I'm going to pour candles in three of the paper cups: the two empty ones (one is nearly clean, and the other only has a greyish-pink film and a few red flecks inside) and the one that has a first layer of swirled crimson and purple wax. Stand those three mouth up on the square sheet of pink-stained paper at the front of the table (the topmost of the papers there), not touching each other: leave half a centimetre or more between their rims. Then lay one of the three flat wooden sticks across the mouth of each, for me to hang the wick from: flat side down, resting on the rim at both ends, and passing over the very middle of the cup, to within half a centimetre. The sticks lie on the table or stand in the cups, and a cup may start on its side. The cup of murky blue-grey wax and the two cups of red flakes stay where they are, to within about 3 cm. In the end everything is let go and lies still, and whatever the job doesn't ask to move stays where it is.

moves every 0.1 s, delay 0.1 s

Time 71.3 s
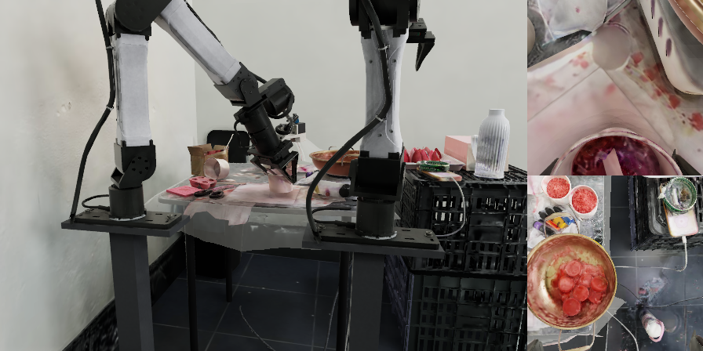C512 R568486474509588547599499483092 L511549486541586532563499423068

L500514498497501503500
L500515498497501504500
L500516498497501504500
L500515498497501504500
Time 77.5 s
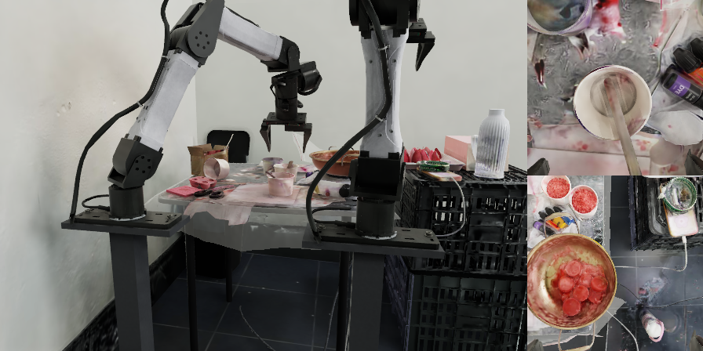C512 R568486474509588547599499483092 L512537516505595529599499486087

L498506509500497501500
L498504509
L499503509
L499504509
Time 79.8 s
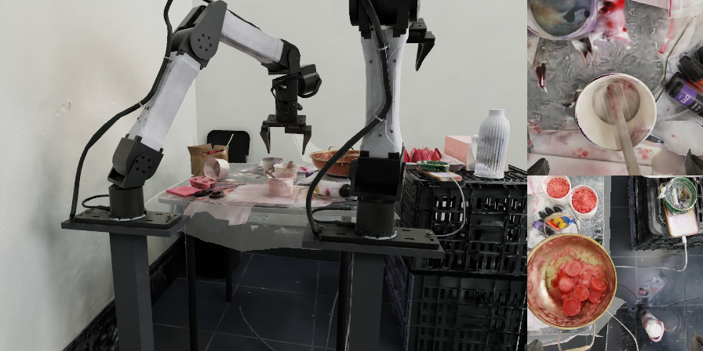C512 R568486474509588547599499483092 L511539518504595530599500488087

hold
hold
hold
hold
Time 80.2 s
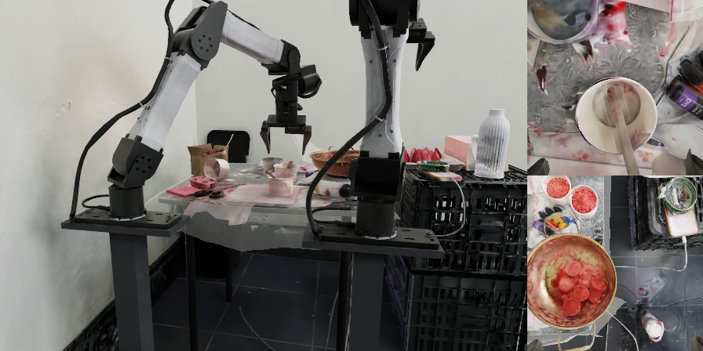C512 R568486474509588547599499483092 L512539519504595530599500489087

L500510503
L500519506
L499528507
L495532503497500503500
L492530498496501504500
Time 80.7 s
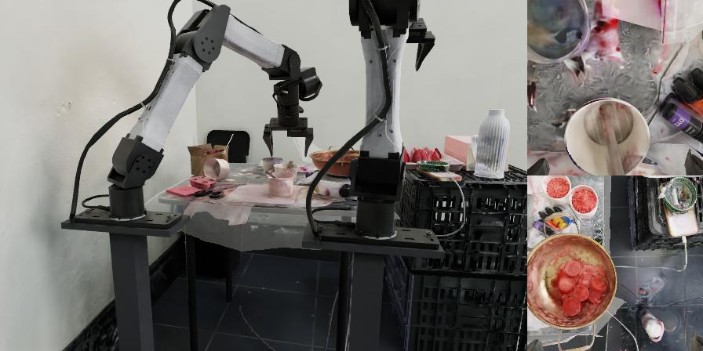C512 R568486474509588547599499483092 L514542523506594533599497490087

L493527497497501504500
L494523497497502503500
L494522496497502503500
L493522496497502503500
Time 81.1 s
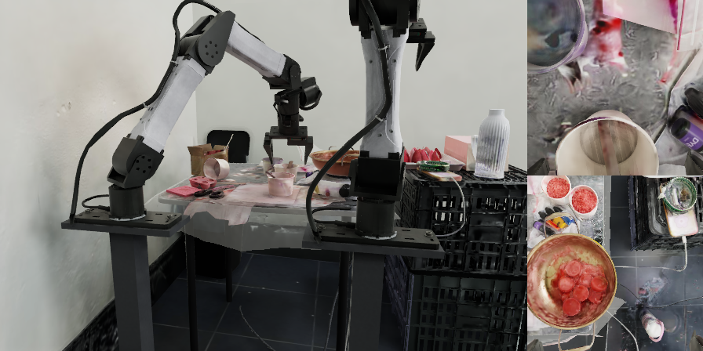C512 R568486474509588547599499483092 L514547524506594532600497491087

L493520495497502503500
L493520494496502504500
L493520494496502504500
L494519495497503503500
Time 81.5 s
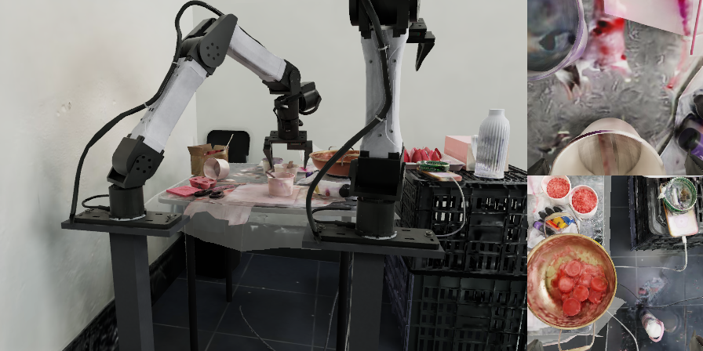C512 R568486474509588547599499483092 L513550525505595532600498491087

L494515495497503502500
L493512493497503503500
L493511492497502503500
L494511492497502503500
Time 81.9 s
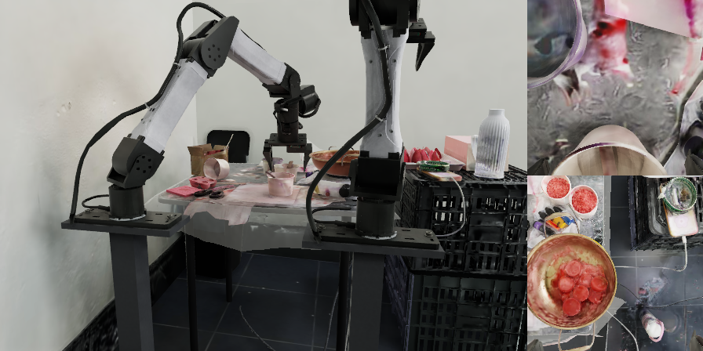C512 R568486474509588547599499483092 L513552526505595532600498491087

L494511492497502503495
L494511492497502503495
L494511492497502503494
L494511492497502503494
L496509493497502502494
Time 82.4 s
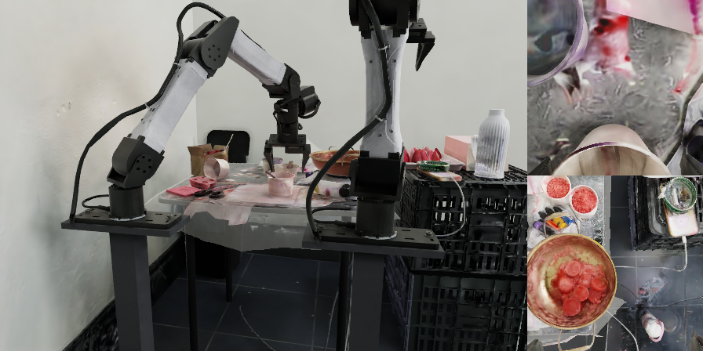C512 R568486474509588547599499483092 L513553525504595531600499491079

L498506495498502501494
L499503497499501500494
L500502497499501500494
L501501498499501500494
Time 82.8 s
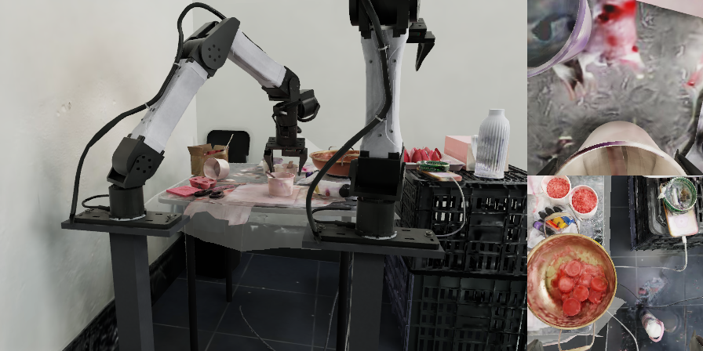C512 R568486474509588547599499483092 L512555524503595530599500490070

L501500498499501500494
L501500498499501500494
L501500498499501499494
L501500498499501499495
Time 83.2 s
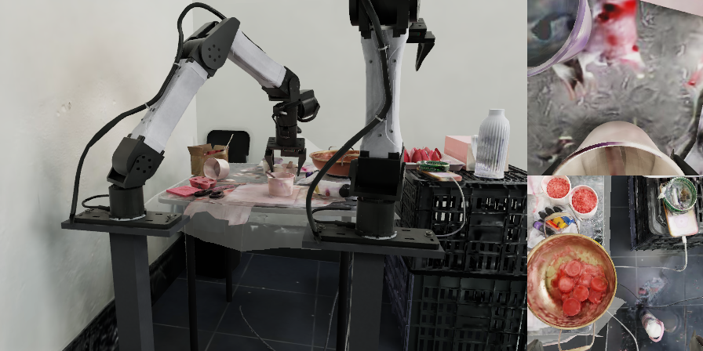C512 R568486474509588547599499483092 L512555524503595530599500490066

L501500498499501500507
L501500498
hold
L501500498
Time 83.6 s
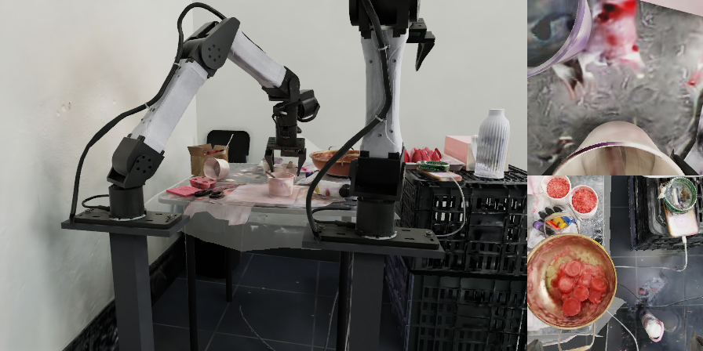C512 R568486474509588547599499483092 L512555524503595530599501489066

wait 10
L501488500502500498500
L501475500504501496500
L501454500506503494500
L501432500508506492500
L500428497508513492500
L499434495508519493500
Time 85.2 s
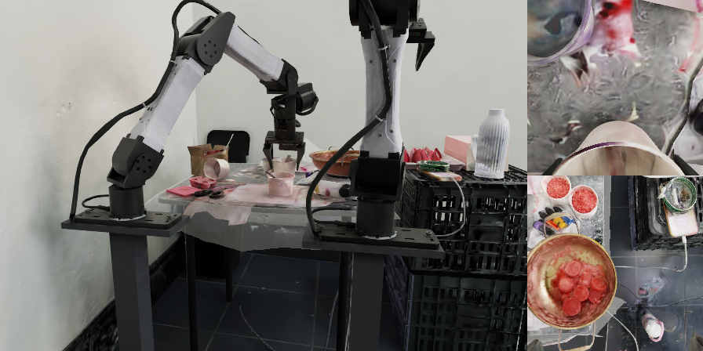C512 R568486474509588547599499483092 L511548522505595530599499485066

L491452484506521496500
L481469473504520498500
L478478468503518499500
L479480467504517498500
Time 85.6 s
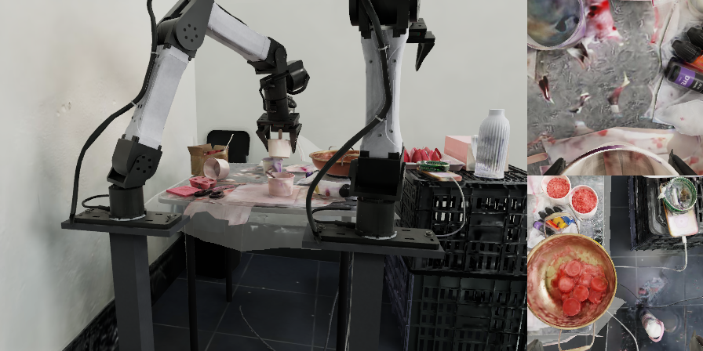C512 R568486474509588547599499483092 L508537516513595530594497466064

L481481466505517497500
L480482465505517497500
L481484465504517497500
L482487463504517497500
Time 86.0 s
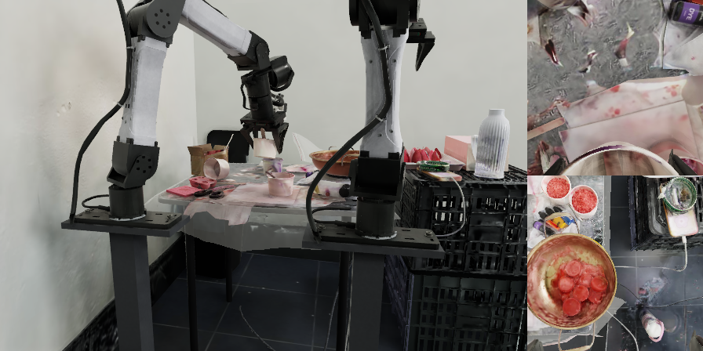C512 R568486474509588547599499483092 L499535505517595528588498452064

L483489462504518497500
L490489472504513497500
L491493474504515497500
L488499470503518498500
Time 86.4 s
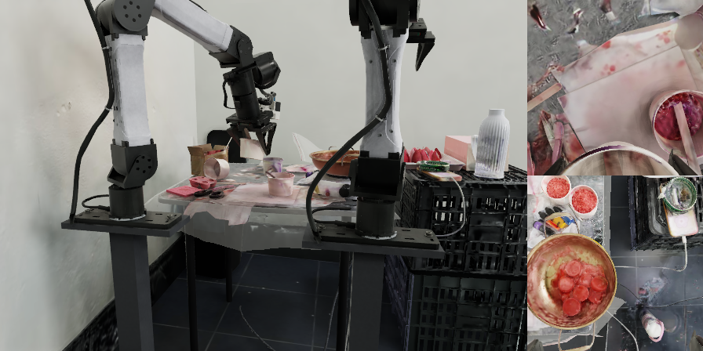C512 R568486474509588547599499483092 L493535494521594525579498439064

L487500470503517498500
L491504474504519497500
L493510478504520497500
L495509483503516498500
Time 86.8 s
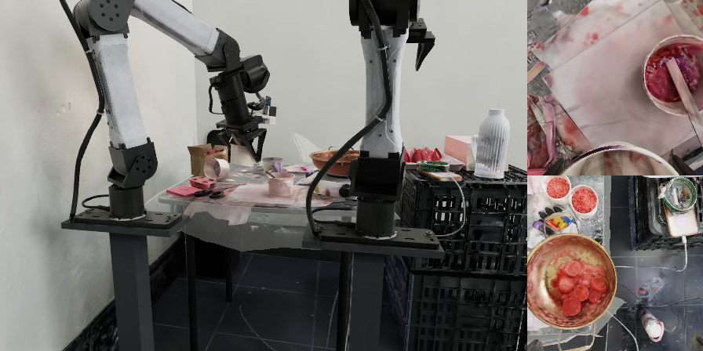C512 R568486474509588547599499483092 L489538485525594522568499427064

L498510487502515498500
L501509491503513497500
L500510491503511497500
L499506493503509497500
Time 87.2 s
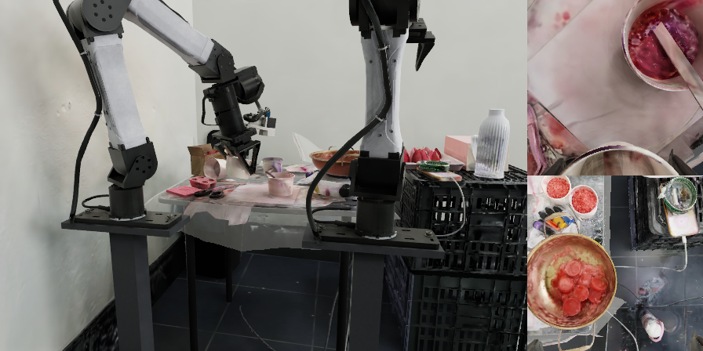C512 R568486474509588547599499483092 L487544480526595517558499418064

L501503496503507497500
L502502498503506497500
L502502499503505497500
L502504499502505497500
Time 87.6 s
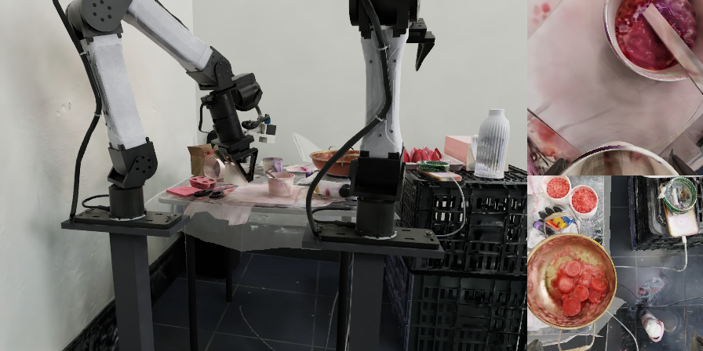C512 R568486474509588547599499483092 L487548479527595516552500414064

L502503499502504497500
L501504499501504498500
L501505499501504498500
L501504499501503498500
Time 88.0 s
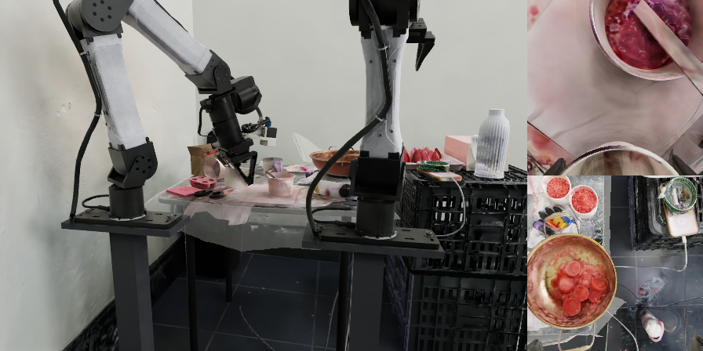C512 R568486474509588547599499483092 L488549478529594516548500412064

L500502499
hold
hold
hold
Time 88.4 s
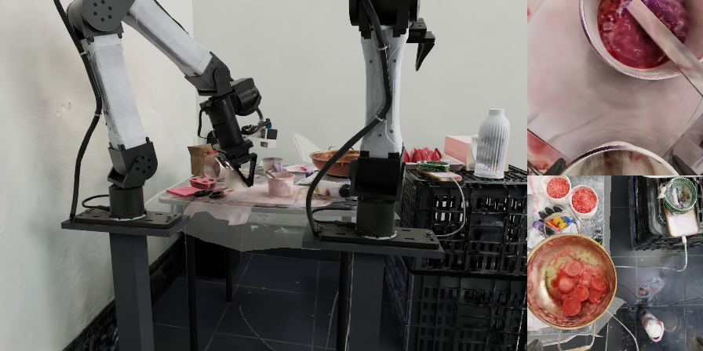C512 R568486474509588547599499483092 L488550478530594515546500411064

L502502500
L504504500500501499500
L504504499
L503506498499501501500
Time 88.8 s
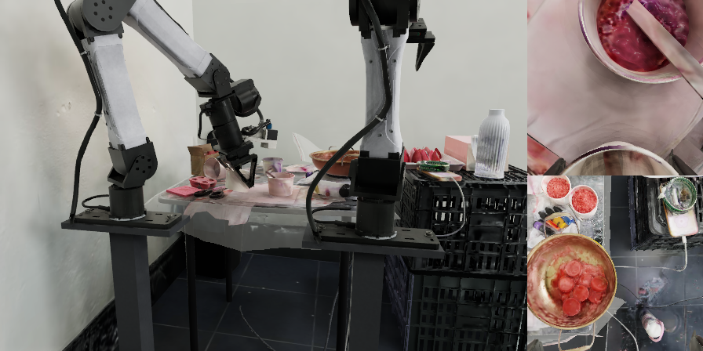C512 R568486474509588547599499483092 L488551478530594515545500411064

L502506498498501502500
L501505498
L501504499
L501504499499500501500
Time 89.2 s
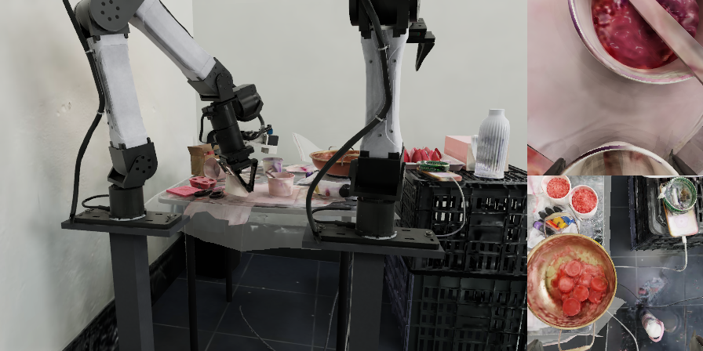C512 R568486474509588547599499483092 L488553478528595513545499411064

L501503498
L501505498498500501500
L500500500500500500500
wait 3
L501500499500500500523
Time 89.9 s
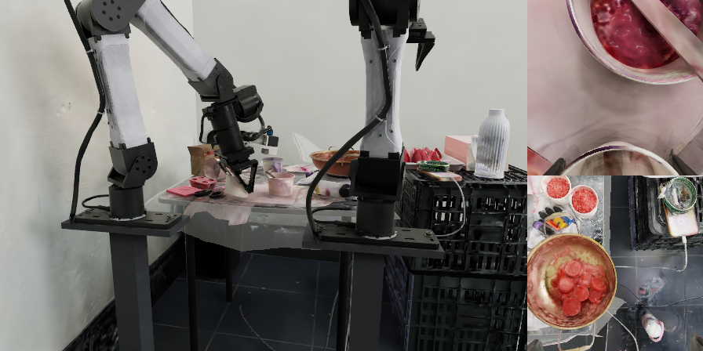C512 R568486474509588547599499483092 L488554478528595513545499411064

L501500499500500500523
L500500500500500500512
hold
hold
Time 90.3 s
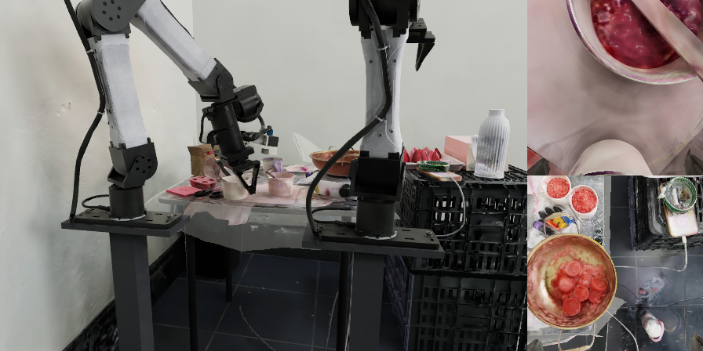C512 R568486474509588547599499483092 L488554478528595513545499411087

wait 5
L502491502503500497500
L504481503505500494500
L503460503509497489500
L500442502512493486500
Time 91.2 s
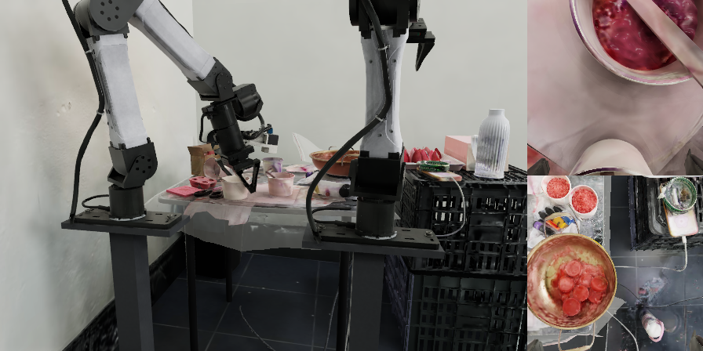C512 R568486474509588547599499483092 L488551478530594515545500411087

L492441507513488484500
L487447514513485483500
L478463522511485485500
L468477527509485488500
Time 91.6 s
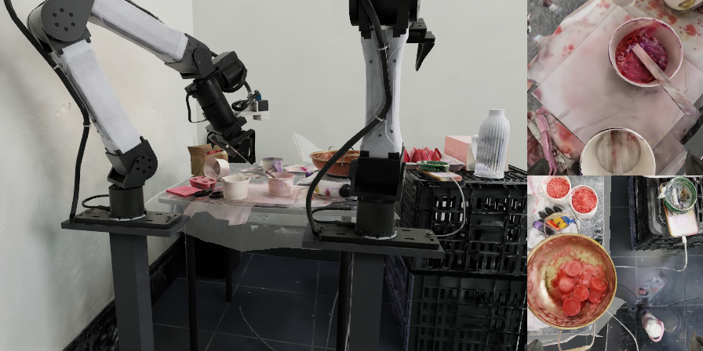C512 R568486474509588547599499483092 L486533480544585530553503415087

L466488527507488490500
L469491526507492490500
L472493526508495490500
L473495525508496490500
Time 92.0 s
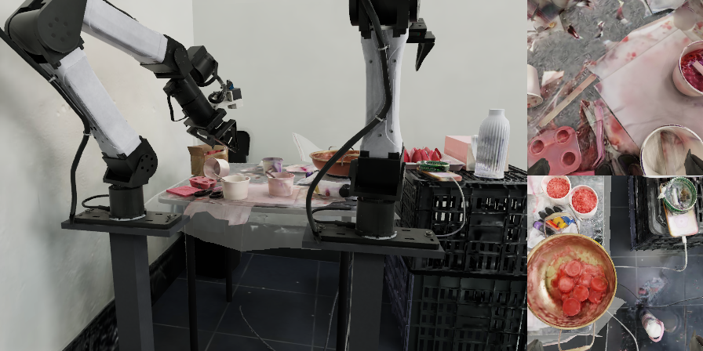C512 R568486474509588547599499483092 L473529491546577545568503427087

L483496515506499493500
L484496515506499493500
L481496521508498491500
L475498527508496490500
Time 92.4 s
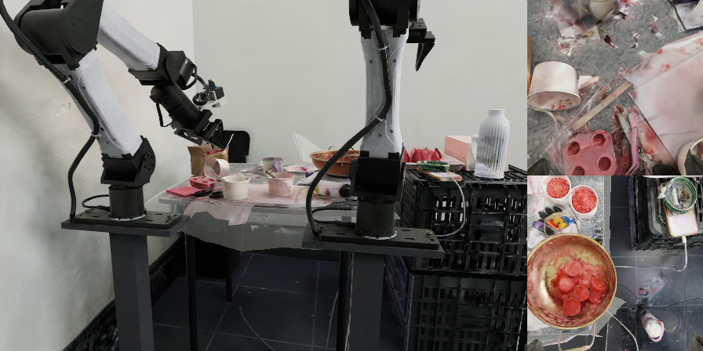C512 R568486474509588547599499483092 L464529499548569554573502432087

L485501515504499493500
L490507516504499492500
L492508521506497491500
L492511517503496492500
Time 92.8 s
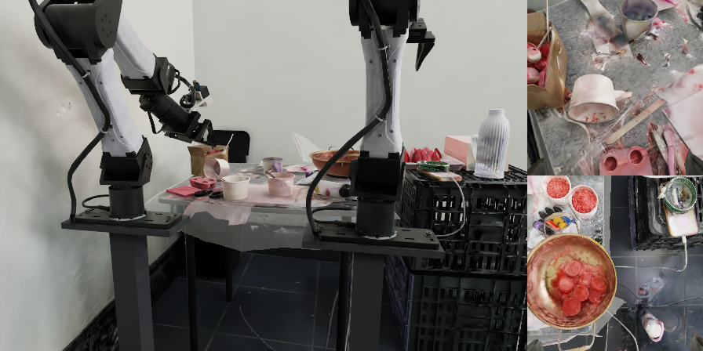C512 R568486474509588547599499483092 L457529508550559563577502437087

L498515511499498494500
L501513512499499496500
L502514512498500497500
L501512508498499498500
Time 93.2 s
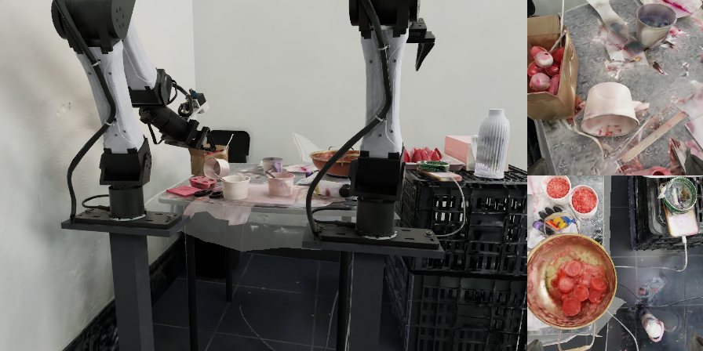C512 R568486474509588547599499483092 L456534513551556565578501438087

L502509506
L503506505
L503507504
L503507504
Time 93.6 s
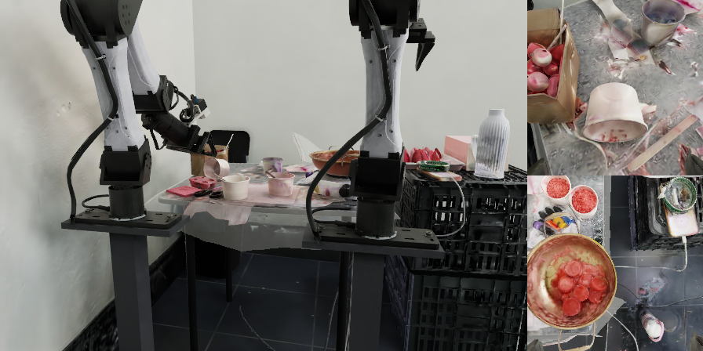C512 R568486474509588547599499483092 L456537516552556565578500438087

L504507503
L504506503
L503506503
L502504502
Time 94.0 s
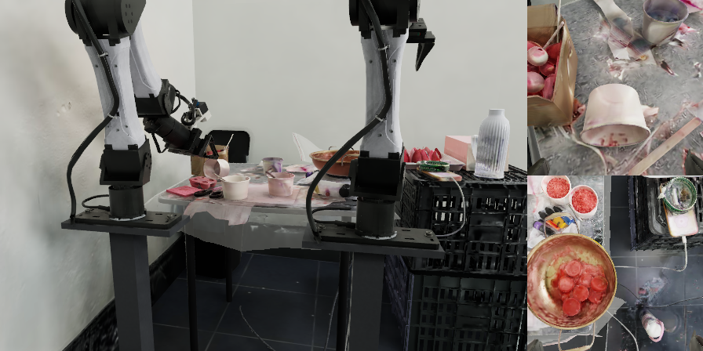C512 R568486474509588547599499483092 L457539517552556565578499438087

L501502501
hold
hold
L505508506499498500495
L508516511499497500495
